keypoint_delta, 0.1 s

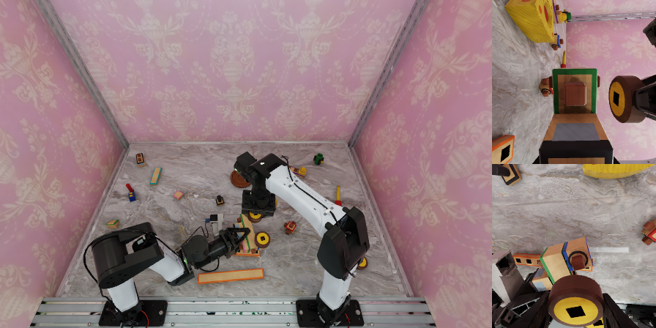R 23 705 372, -11 99 -1, 99 11 -5, 51. L -8 765 331, 86 10 51, 10 -99 2, 31. Camera 872, -1 77 64, 100 1 0

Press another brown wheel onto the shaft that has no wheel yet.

R503501515511502498491499500 L500500500499510500501490500
